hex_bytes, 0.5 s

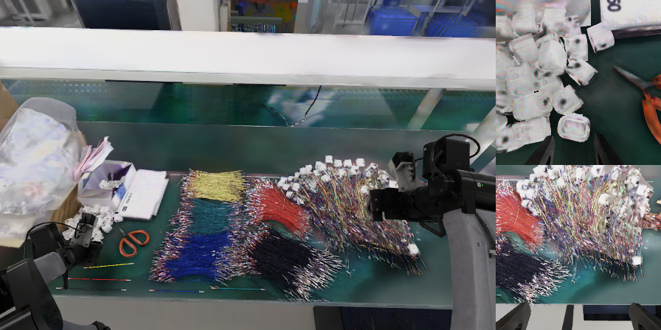R 344 518 339, 2 89 46, 100 -1 -3, 92. L -481 791 366, -8 78 63, 99 15 -6, 40. Camera 820, 1 74 68, 100 -2 0

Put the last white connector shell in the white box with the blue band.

8008008008008008000007FC80182481780D7ECAE2
